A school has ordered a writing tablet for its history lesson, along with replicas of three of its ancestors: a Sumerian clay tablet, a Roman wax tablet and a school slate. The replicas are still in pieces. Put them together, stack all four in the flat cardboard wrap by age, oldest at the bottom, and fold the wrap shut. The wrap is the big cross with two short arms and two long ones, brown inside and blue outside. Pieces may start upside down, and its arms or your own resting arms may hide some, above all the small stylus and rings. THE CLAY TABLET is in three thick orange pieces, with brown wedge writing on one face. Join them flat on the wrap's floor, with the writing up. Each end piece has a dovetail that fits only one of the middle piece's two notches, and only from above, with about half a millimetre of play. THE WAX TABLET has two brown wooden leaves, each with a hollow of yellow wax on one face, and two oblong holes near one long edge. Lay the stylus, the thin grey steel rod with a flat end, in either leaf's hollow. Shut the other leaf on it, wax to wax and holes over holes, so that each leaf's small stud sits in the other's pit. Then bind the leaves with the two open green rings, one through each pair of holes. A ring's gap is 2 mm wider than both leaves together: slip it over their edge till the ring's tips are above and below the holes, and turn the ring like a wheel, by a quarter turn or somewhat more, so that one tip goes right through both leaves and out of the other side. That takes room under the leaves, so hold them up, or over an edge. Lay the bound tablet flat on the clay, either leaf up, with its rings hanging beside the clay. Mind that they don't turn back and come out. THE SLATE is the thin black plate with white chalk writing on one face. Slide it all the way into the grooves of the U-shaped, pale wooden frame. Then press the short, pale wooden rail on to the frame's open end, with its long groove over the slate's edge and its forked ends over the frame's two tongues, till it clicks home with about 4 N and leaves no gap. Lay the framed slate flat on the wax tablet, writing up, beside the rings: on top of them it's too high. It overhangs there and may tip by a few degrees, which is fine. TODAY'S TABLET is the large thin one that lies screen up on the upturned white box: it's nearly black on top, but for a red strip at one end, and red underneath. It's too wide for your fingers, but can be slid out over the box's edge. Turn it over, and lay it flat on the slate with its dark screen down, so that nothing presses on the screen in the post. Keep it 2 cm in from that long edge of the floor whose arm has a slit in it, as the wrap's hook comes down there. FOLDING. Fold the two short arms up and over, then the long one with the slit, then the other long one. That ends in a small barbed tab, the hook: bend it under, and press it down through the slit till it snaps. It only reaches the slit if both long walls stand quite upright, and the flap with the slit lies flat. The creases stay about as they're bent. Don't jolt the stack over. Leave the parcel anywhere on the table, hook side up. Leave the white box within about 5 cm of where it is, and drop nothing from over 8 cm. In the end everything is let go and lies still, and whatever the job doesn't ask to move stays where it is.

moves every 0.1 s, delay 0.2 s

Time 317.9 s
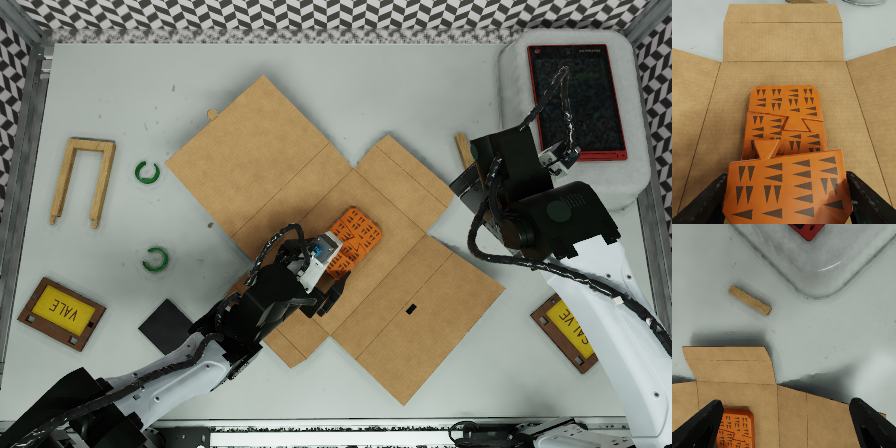C575 R560676302515592537570516431090 L500705287557556560573499431076

L494515495497500502490
L493516495496500502490
L495517494496501502490
L497518492496501503490
L496518494496501503490
L494518497496500503490
L494517496496500503490
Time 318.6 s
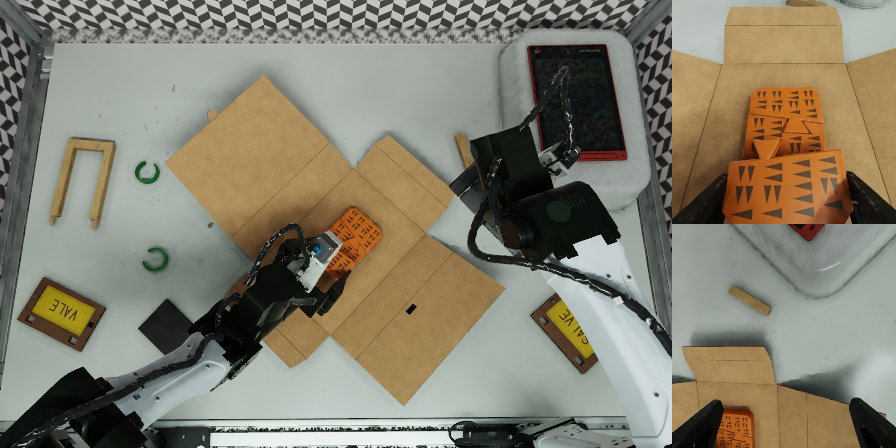C575 R560676302515592537570516431090 L500705287557556560573499432076

L496516493496501503490
L496516493496501502490
L496516494496501502490
L495516494496501502490
L495516493496501503490
L495516493496501503490
L495517493496501503490
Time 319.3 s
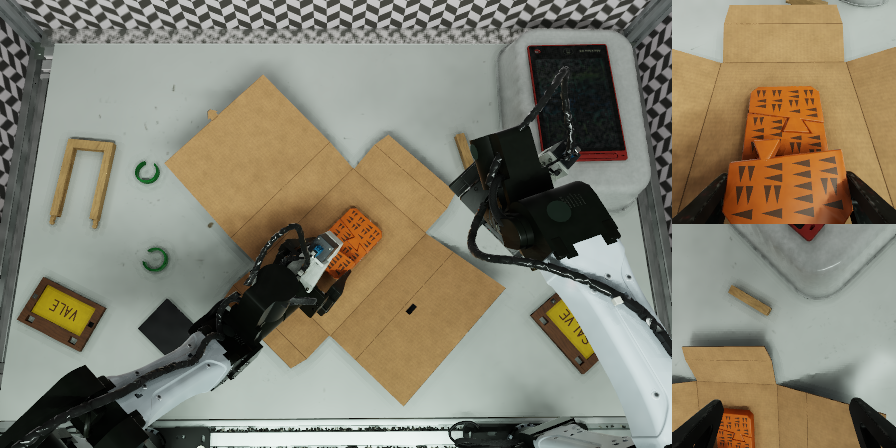C575 R560676302515592537570516431090 L500705287557556560573499431076

L495516493496501503490
L495516493496501503490
L495516493496501503490
L495516494496501502490
L495516494496501503490
L495516493496501502490
L495515494496500502490
L495515494496500502490
L495514494496500502490
L496514494496500502490
L496514494496500502490
L495514494496500502490
L495514495496500502490
L495514494496500502490
L496514494496500502490
L495514494496500502490
L495514494496500502490
L495514494496500502490
L494511495496500502490
L493509496496499502490
L493506497496499502490
L493504497496499502490
L494504498497499502490
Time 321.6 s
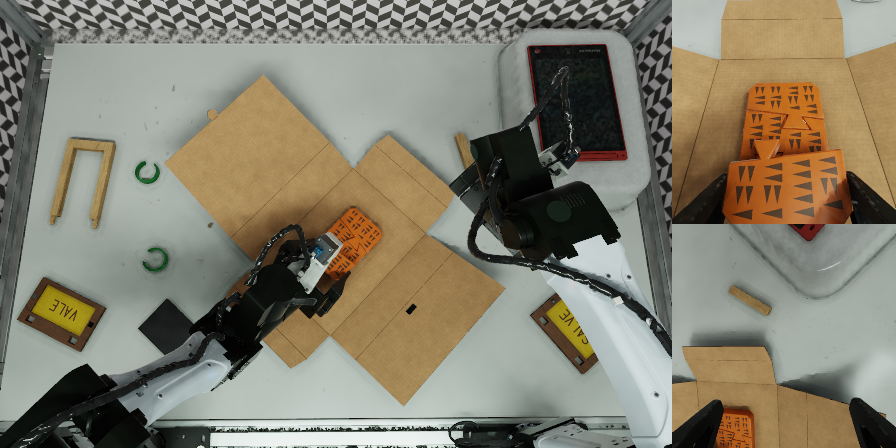C575 R560676302515592537570516431090 L500706287557557559573499431076

L496504498
L497504498
L497505499
L497506497
L498507495
L499507496
L499507499
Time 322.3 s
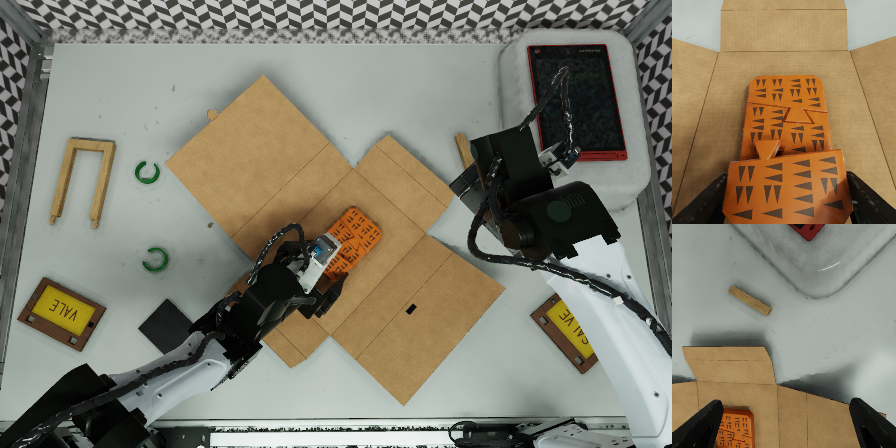C575 R560676302515592537570516431090 L499707286556559559573499431076

L497507501
L494507502
L496505501
L499505498
L500505497
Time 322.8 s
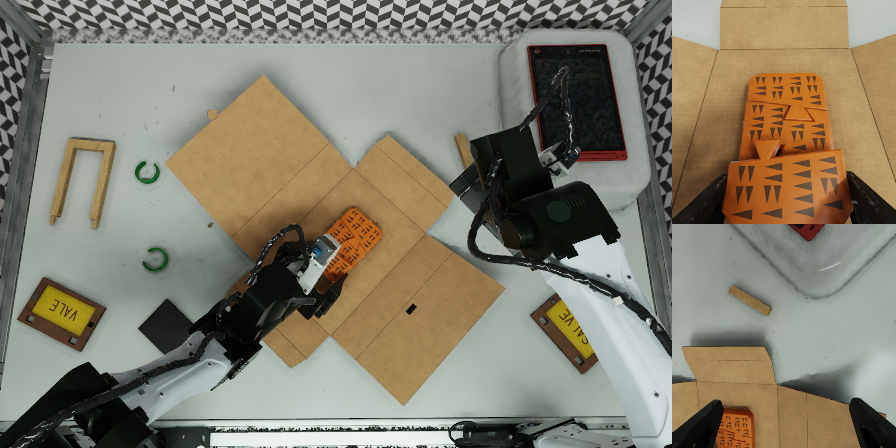C575 R560676302515592537570516431090 L499707286556558559573499432076

L499505497
L498506498
L498506498
L498506498
L498506498
L498506498
L498506498
L498506498
L498506498
L498505498
L498505498
L497505498
L499505495498500500490
L500505492
L499505495
L497505499
L495505498
L495505496
L497505495
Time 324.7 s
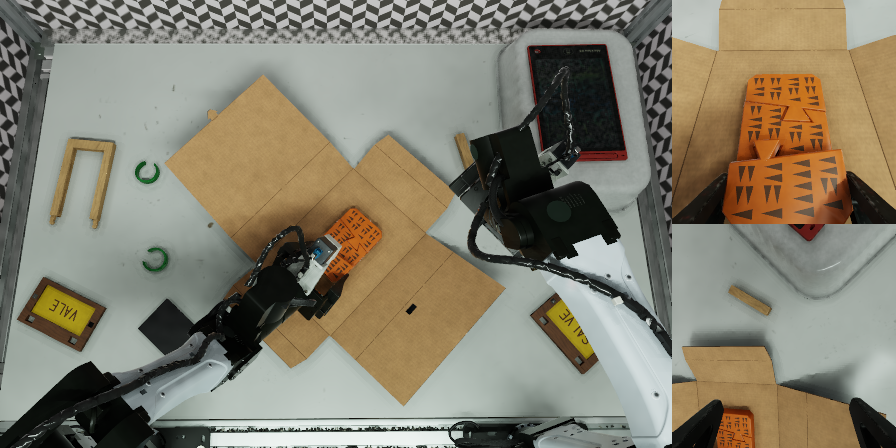C575 R560676302515592537570516431090 L499708286556558559573499431076

L499505495
L500504496
L499503497
L498504498
L499504498
L498504498
L498504498
L499504498
L499504498
L499504498
L499504498
L499504498
L498504498
L499504498
L499503498
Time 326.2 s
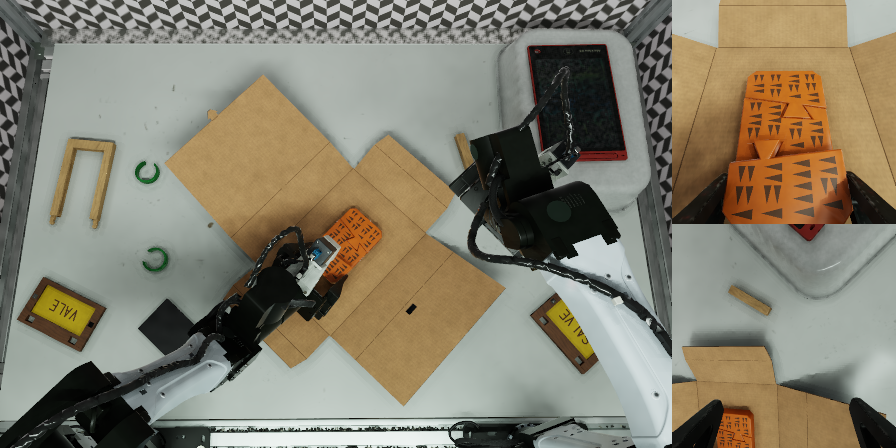C575 R560676302515592537570516431090 L499708286556559559573498432076

L500503499
L497503500
L495503501
L496503499
L499503495
L498503496
L497503499
L497503500
L498503499
L498503499
L498503499
L498503499
L498503499
L498503499
L498503499
L498503499
L499503498
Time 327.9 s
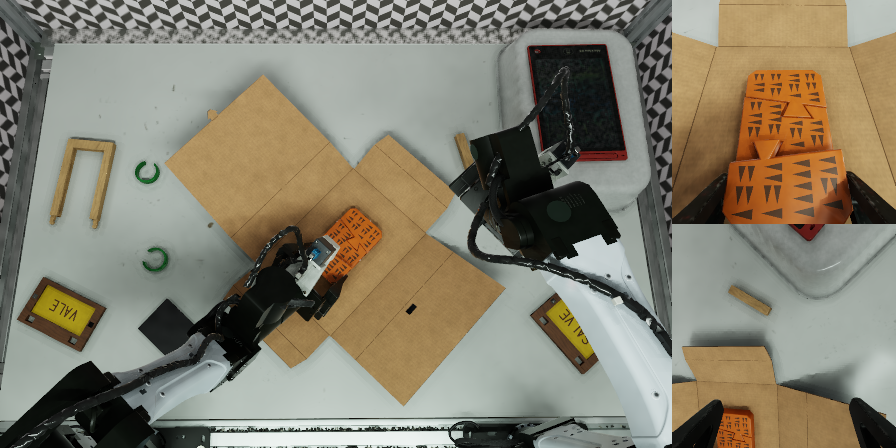C575 R560676302515592537570516431090 L499708286556558558573498432076

L499503498
L499502499
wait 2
L500504499
L500507500
L500509500
L501508501
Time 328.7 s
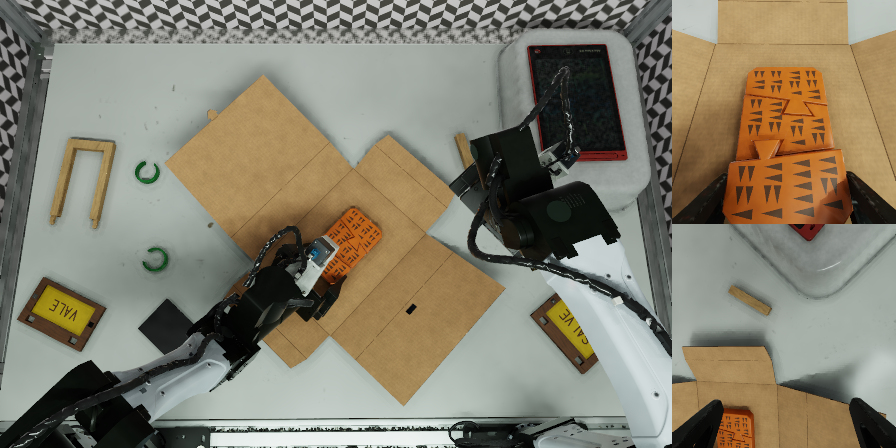C575 R560676302515592537570516431090 L499710285556560557573497431076

L502503502
L501501502
hold
hold
hold
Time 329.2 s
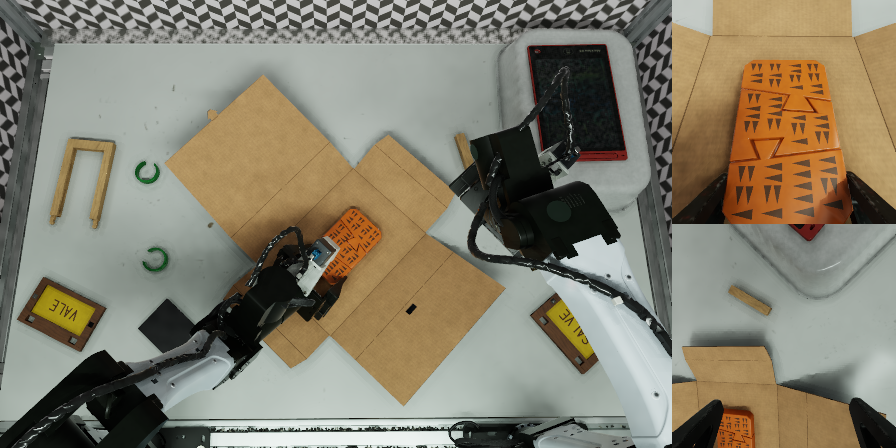C575 R560676302515592537570516431090 L499711285556559557573497431076

L500501500500499500515
L500501500500499500515
L499501500500499500512
hold
hold
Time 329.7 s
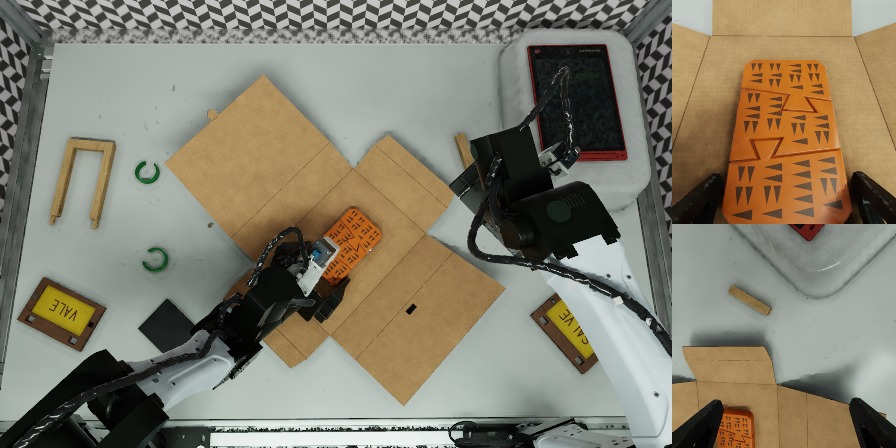C575 R560676302515592537570516431090 L499712286556559557573498431089

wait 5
L493494493
L486487485
L470474481499496500500
L459462482498492500500
L456462493497487499500
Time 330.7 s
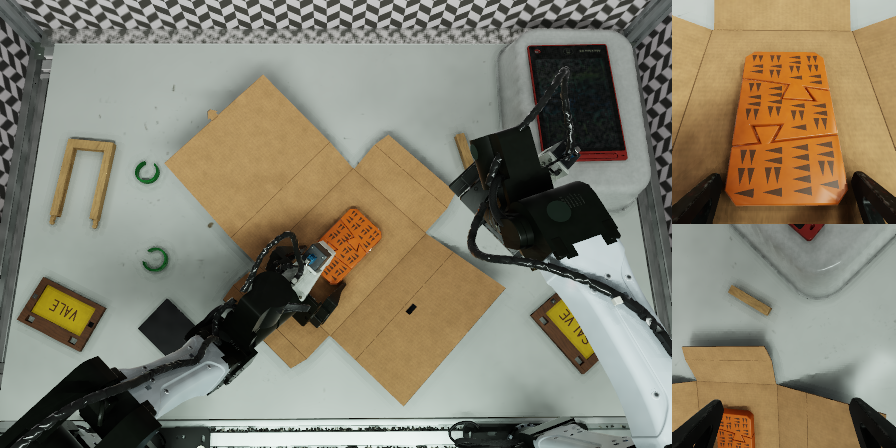C575 R560676302515592537570516431090 L495710281556560557573497432090

L454473501494484500500
L458492501491484502500
L456499497489483503500
L456494495490482502500
L460491496492484500500
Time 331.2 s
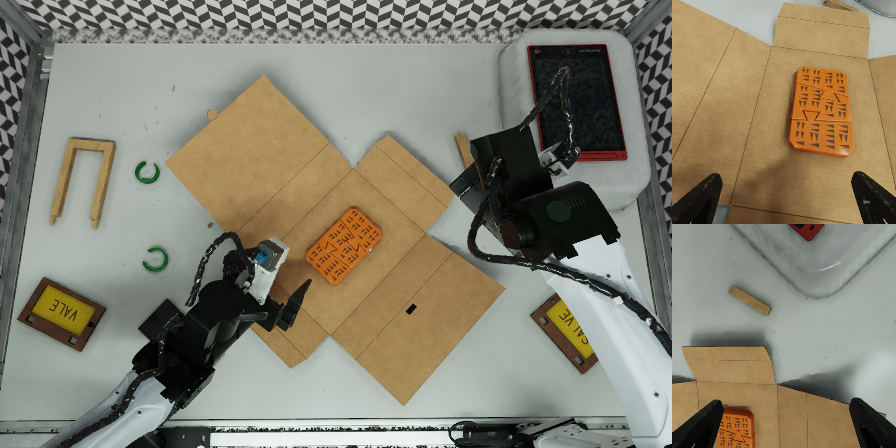C575 R560676302515592537570516431090 L479697281546560565584493446090

L459492493492482500500
L457495490491481500500
L464496490492484500500
L461496489492482499500
L458499487491480499500
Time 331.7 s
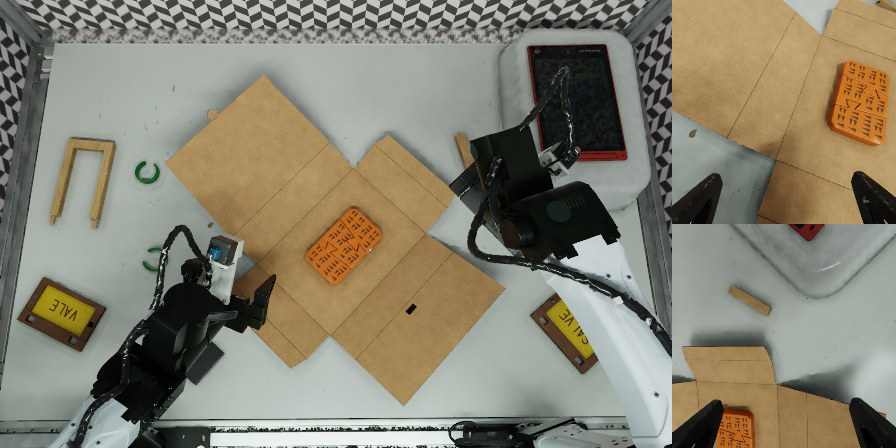C575 R560676302515592537570516431090 L464693280532564570594488467090

L466498488493483499500
L464499487492482499500
L461502486491480499500
L454502486491476499500
L454500486491475499500
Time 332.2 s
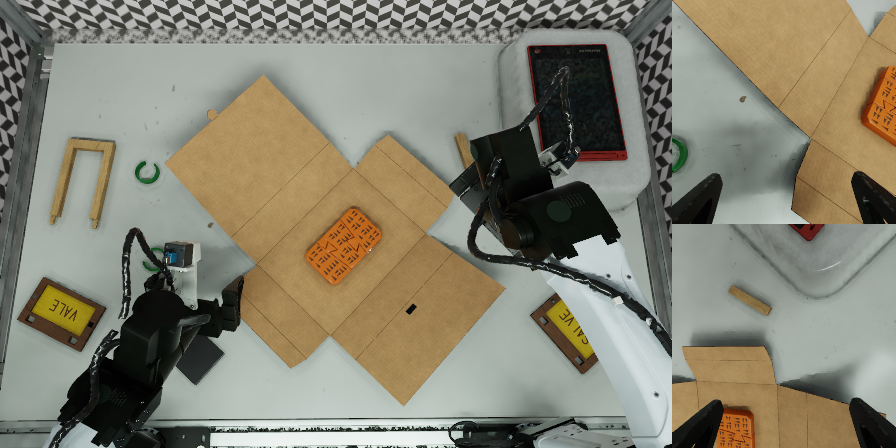C575 R560676302515592537570516431090 L451694276518570569598484490090

L455500486491474500500
L456499487491474500500
L457496489493474500500
L457493490494474500500
L458493489494474500500
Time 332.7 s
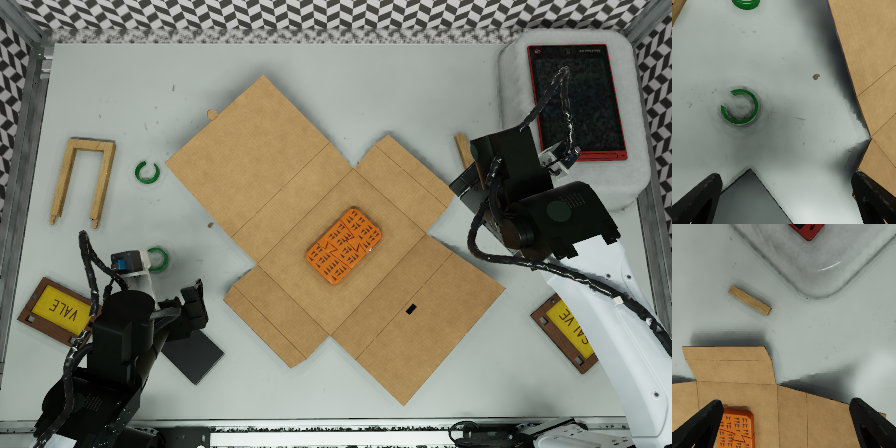C575 R560676302515592537570516431090 L434697271497578562596484525090

L459492489494474501500
L459493489493474501500
L459494488492475501500
L458494487492474501500
L459493486493475501500
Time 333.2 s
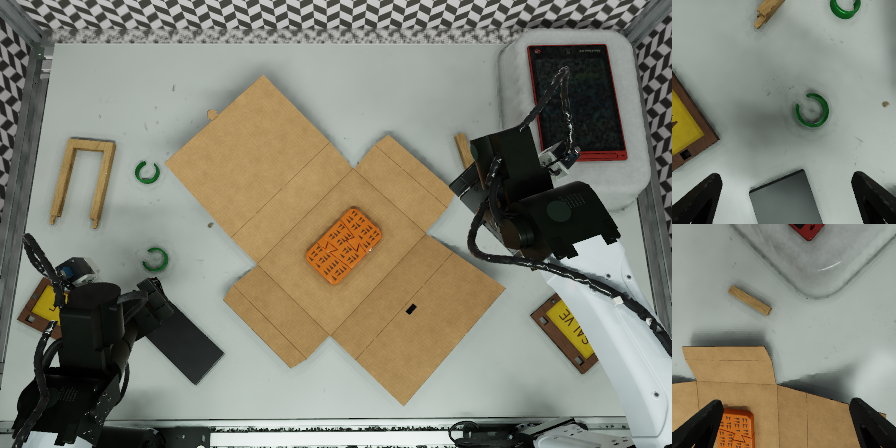C575 R560676302515592537570516431090 L418697268478584550582487557090

L460493485493475501500
L460492484493475501500
L463493484493477501500
L468494485494480502500
L473494487495484502500
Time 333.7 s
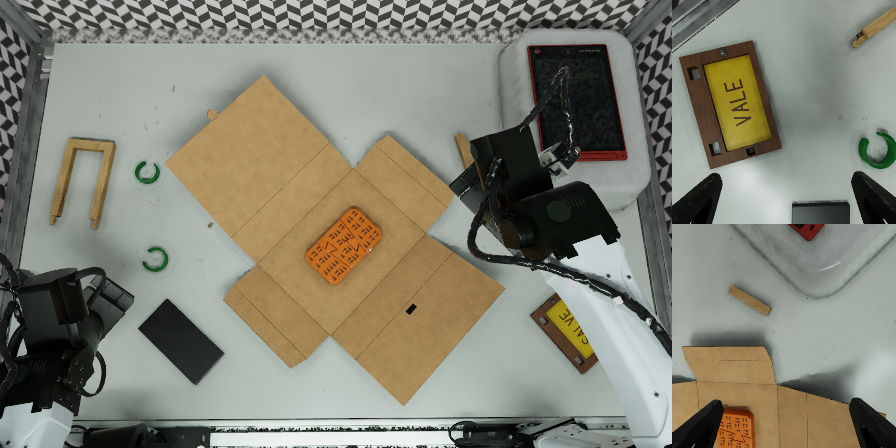C575 R560676302515592537570516431090 L403698263465589531558494581090

L481493490497489502500
L485495494498492502500
L488497497499495502500
L489499498499496502500
L489499500500497502500
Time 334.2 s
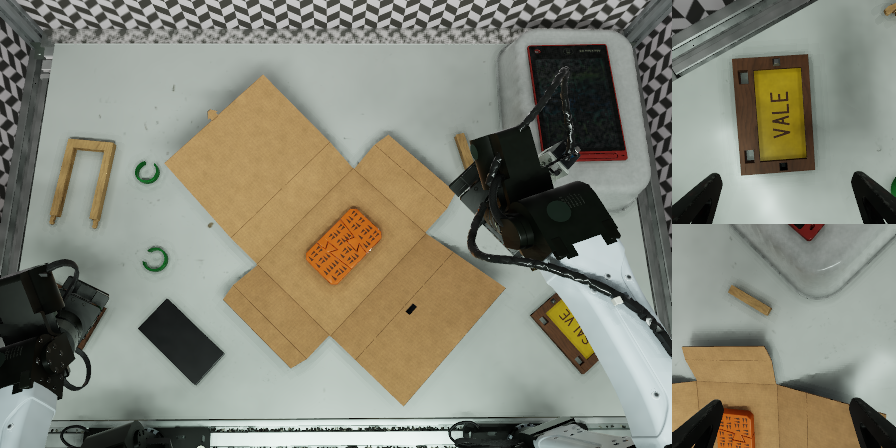C575 R560676302515592537570516431090 L396700260462590521546499589090

L490500500500498502500
L490502500
L492503499499499502500
L494503498
L496501497
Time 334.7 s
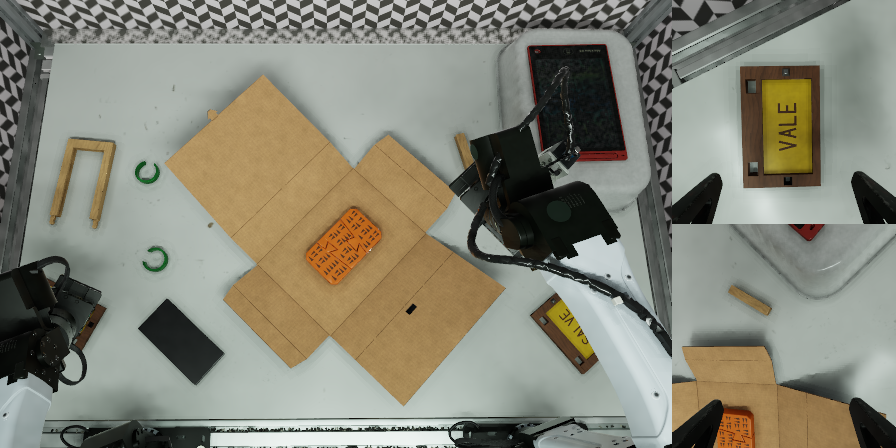C575 R560676302515592537570516431090 L393701260461590520542498591090

L497498497
L498498497
L499498496
L499498496
L499498496
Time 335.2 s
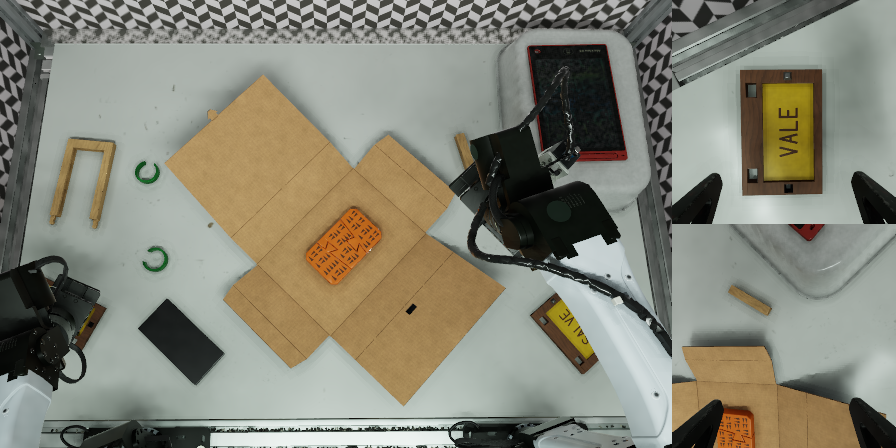C575 R560676302515592537570516431090 L392702261460589520542498591090

L499498496
L499498496
L499498496
L499498496
L499498497
L499498498
L499498499
hold
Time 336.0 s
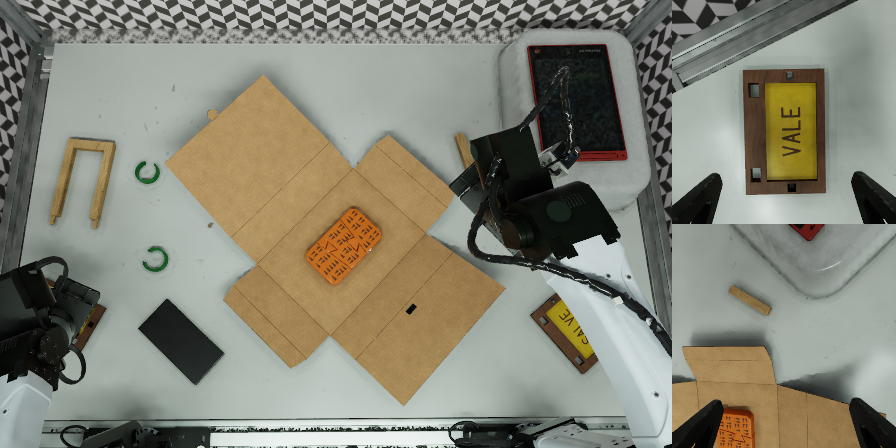C575 R560676302515592537570516431090 L392702260460589519542500591090

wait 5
L496506503
L493511505
L491515506
L495514505
L496513506
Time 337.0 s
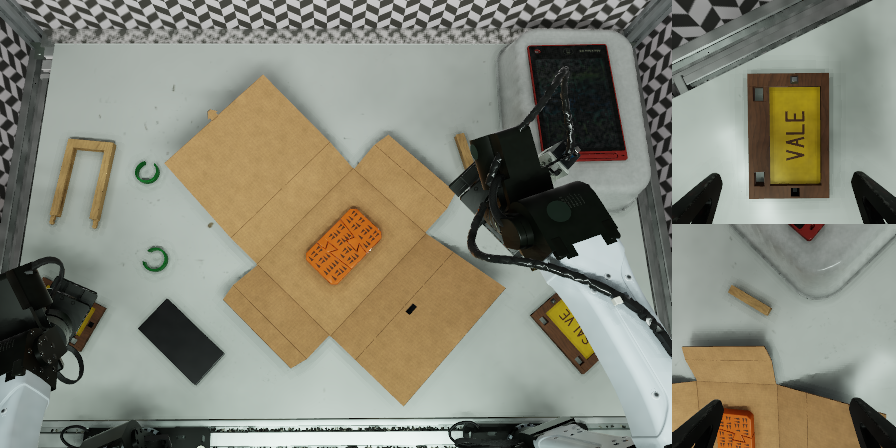C575 R560676302515592537570516431090 L390703260459589518541500591090

L497511507
L496513506
L497513506501500499500
L497513506
L498513506
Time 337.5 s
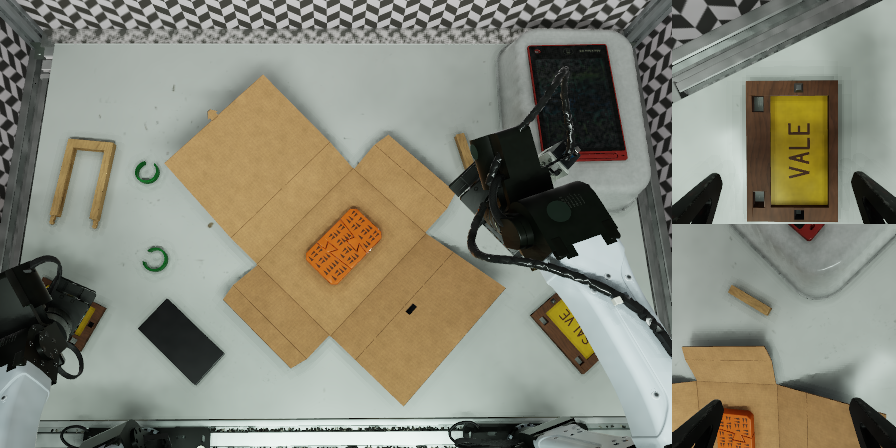C575 R560676302515592537570516431090 L388706260458589518541501591090

L499511505
L500508504
L501506504
L502506503
L503506502
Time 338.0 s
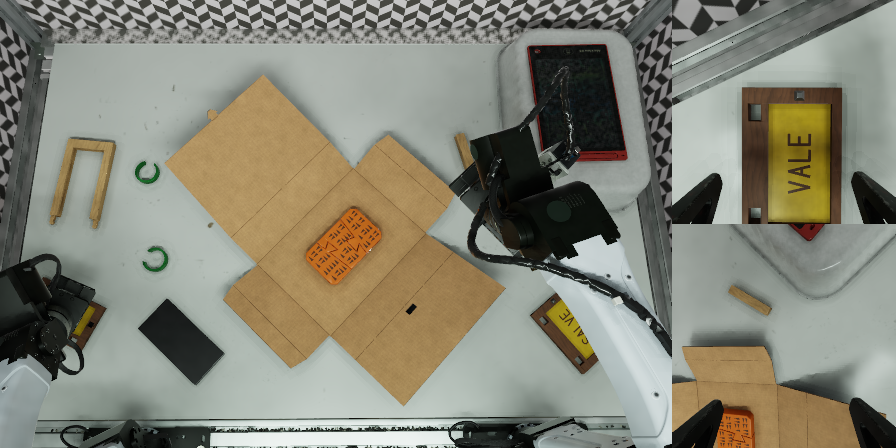C575 R560676302515592537570516431090 L386708261457589518540501592090

L503506502
L503506502
L503506502
L503506502
L503507502
L503506501
L503504501
L502502501
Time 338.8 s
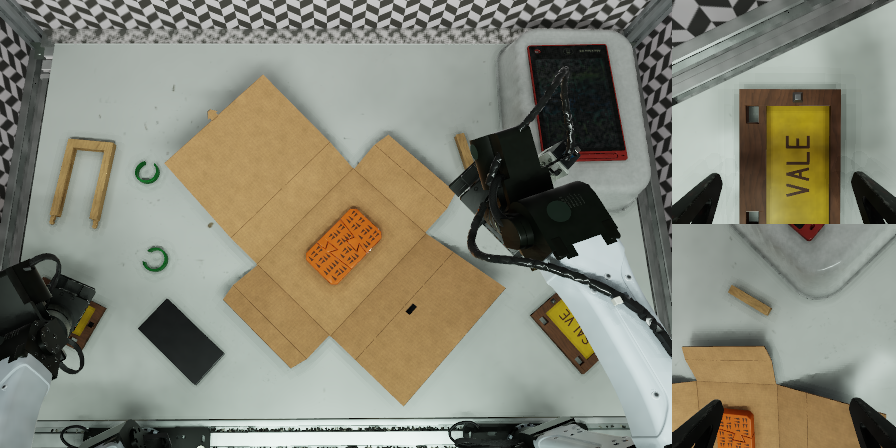C575 R560676302515592537570516431090 L386709261458589518540501591090

L502502501
L502502501
L502502501
L502502501
L502502501
L502502501
L501501501
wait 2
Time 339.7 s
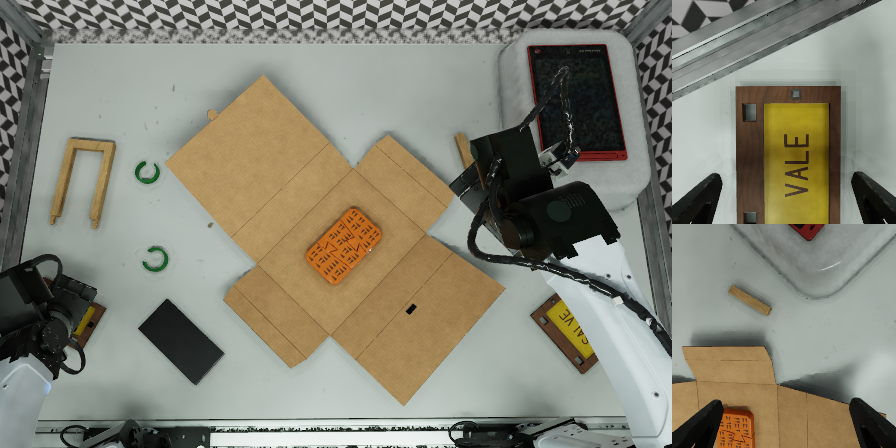C575 R560676302515592537570516431090 L387709262459589519541500591090

L499503501
L498506502
L498507502
L497508502
L496507502
L496506502
L497503502
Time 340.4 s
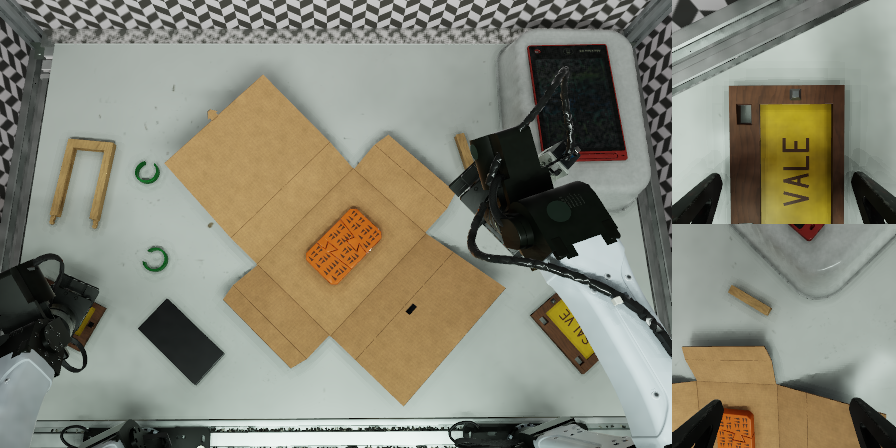C575 R560676302515592537570516431090 L386712262459590518541500591090

L498501502
L499500501
L499500500
hold
hold
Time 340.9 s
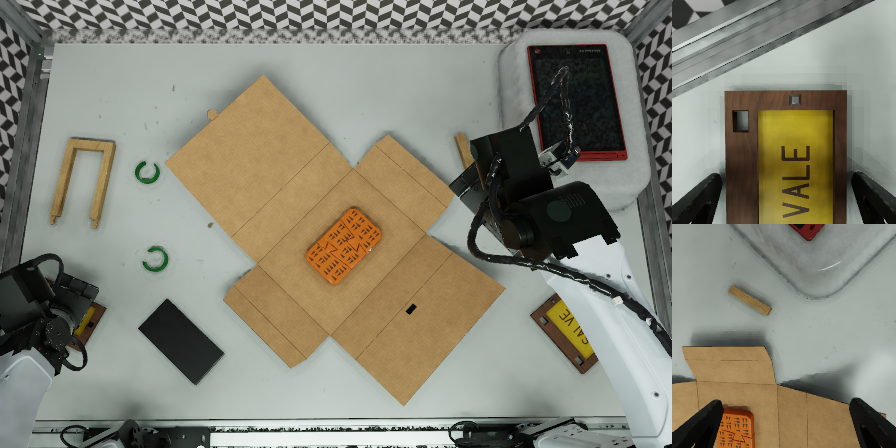C575 R560676302515592537570516431090 L386713263459589519541499591090

L499500500500500500475
L499501500500500500475
L500501500500500500486
L500500500500500500486
L500500500500500500486
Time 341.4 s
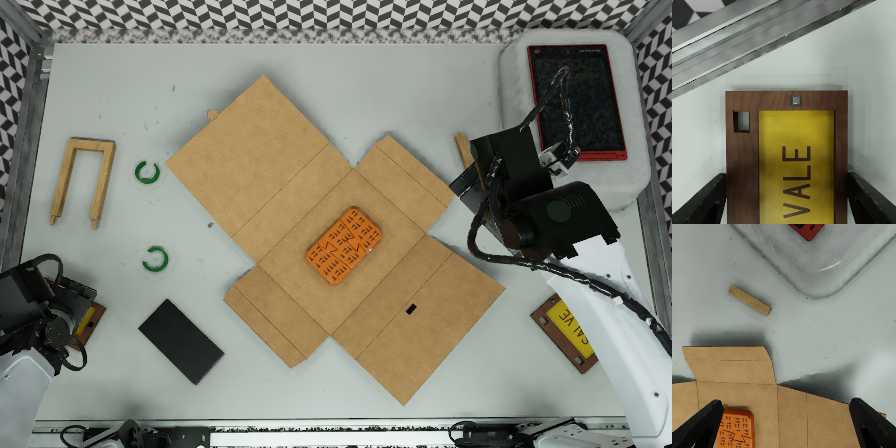C575 R560676302515592537570516431090 L386713263459589519541499591080

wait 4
L500490500
L500478500
L505462502500504501490
L508447506501508502490
L517457509501515504490
L527475508499520504490
L536491508496524503490
L538494510497525503490
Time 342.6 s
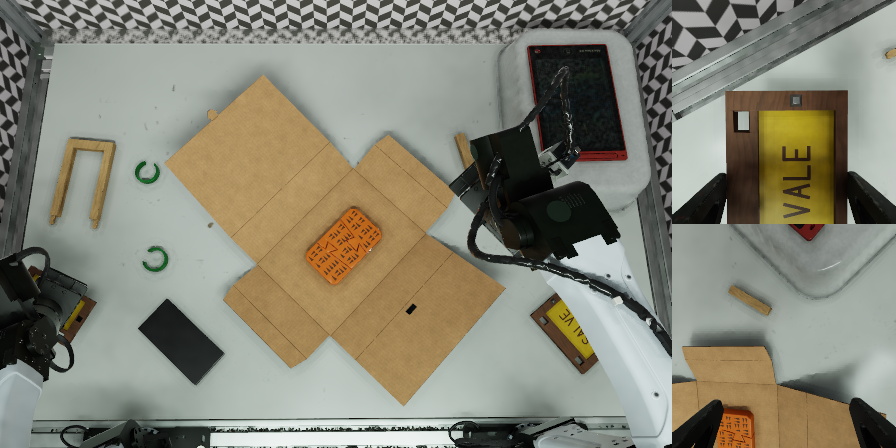C575 R560676302515592537570516431090 L389699266459587527552498586080

L540492513498523503490
L540489515500522502490
L532488513500517502490
L530484515501515501490
L532480518502515500490
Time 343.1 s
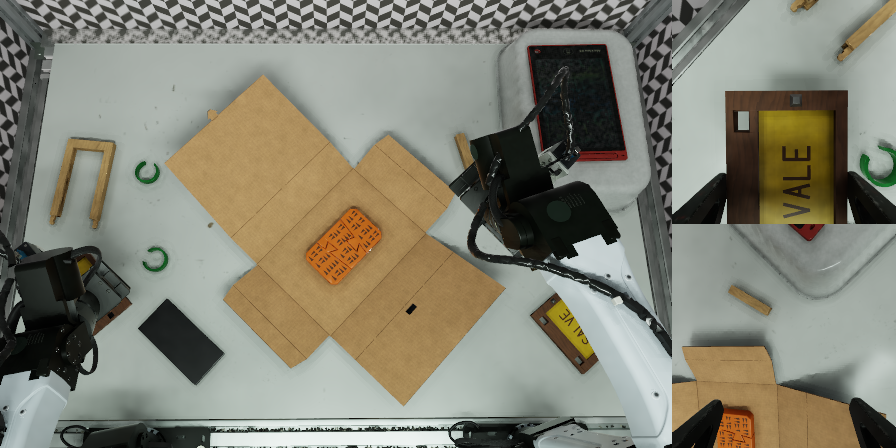C575 R560676302515592537570516431090 L405699271467587535576502565080

L535476522503515500490
L538478521501515499490
L540481519500515499490
L541482518500515499490
L542483517500515498490
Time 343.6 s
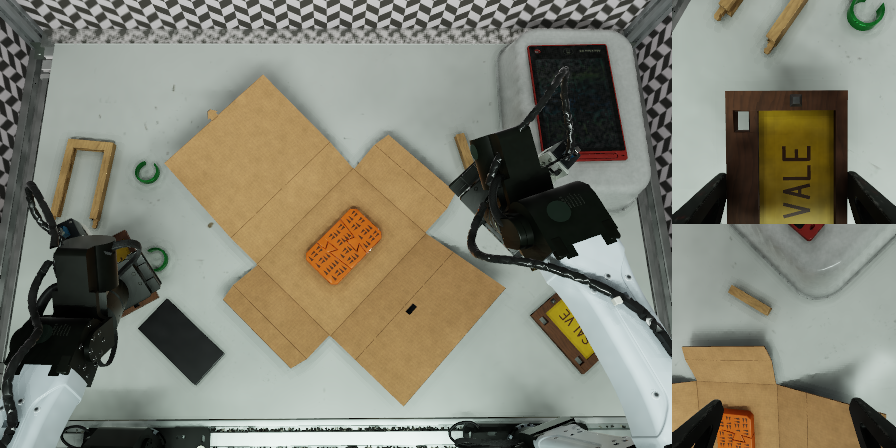C575 R560676302515592537570516431090 L419693278476587542588502547080

L542484516500515498490
L541484515500515498490
L543486514500516498490
L544486513499517499490
L542488512499516499490
